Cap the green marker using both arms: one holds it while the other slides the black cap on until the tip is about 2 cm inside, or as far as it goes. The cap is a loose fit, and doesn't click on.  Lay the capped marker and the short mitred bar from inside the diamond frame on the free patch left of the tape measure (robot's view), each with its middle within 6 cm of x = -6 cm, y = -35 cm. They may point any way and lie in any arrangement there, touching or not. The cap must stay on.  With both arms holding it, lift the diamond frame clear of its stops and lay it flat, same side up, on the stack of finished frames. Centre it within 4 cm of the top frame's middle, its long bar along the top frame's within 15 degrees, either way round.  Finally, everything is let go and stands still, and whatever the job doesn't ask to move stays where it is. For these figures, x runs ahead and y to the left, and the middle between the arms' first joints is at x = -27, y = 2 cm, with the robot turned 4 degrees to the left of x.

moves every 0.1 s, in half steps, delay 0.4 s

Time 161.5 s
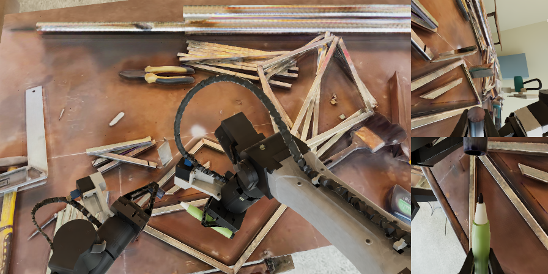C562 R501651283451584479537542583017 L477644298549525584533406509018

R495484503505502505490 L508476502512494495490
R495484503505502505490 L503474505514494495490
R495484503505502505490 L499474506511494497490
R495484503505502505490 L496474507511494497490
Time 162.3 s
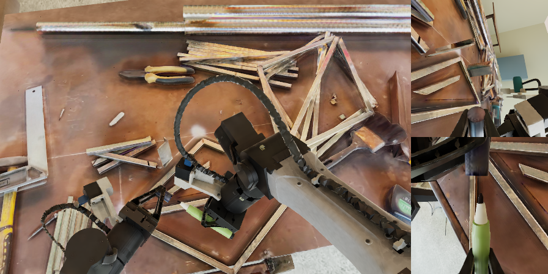C562 R501651283451584479537542583017 L480644297547523585533406508018

L496472507511496497490
L496472507511496497490
L496472507511496497490
L496472507511496497490
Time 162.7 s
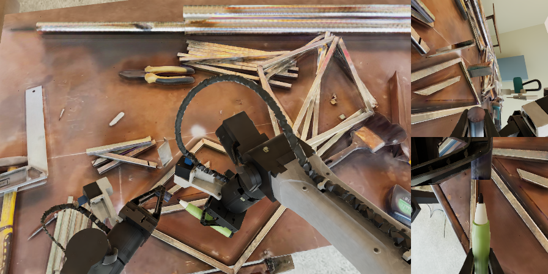C562 R501649283449584481537541583017 L480644297547524585533406508018

L497474505509496496490
L499478504507498496490
L500484502505498497490
L500486502
L500488502
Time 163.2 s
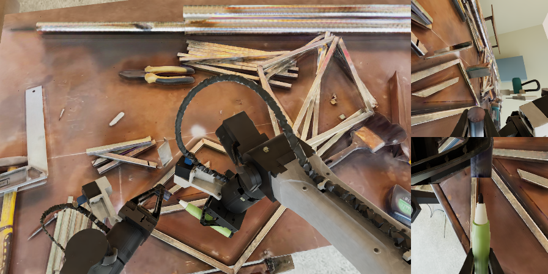C562 R501649283449584481537541583017 L480643297546521586532405506018

L502488500
L502488500
L502488500
L502488500
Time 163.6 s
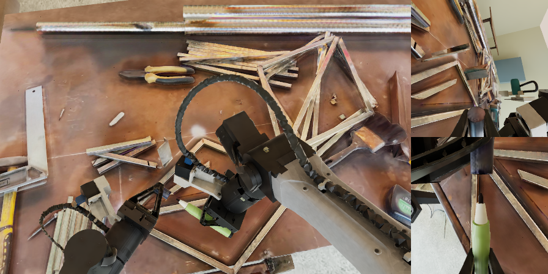C562 R500649283448584481536541583017 L480642297545520587531405506018

L502488500
L502488500
L500488500
L500490500
L500494502
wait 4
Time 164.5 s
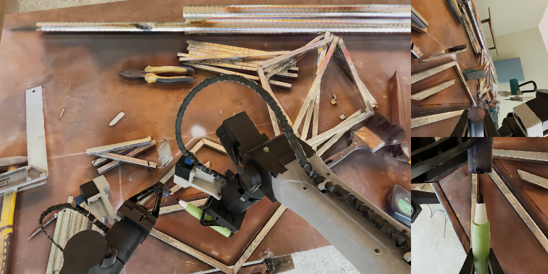C562 R500649283448584481536541583017 L480641297545519587531405505018

L506500500
L511502497
L516502496
L516504494
L514508495
L512510495
L510514492
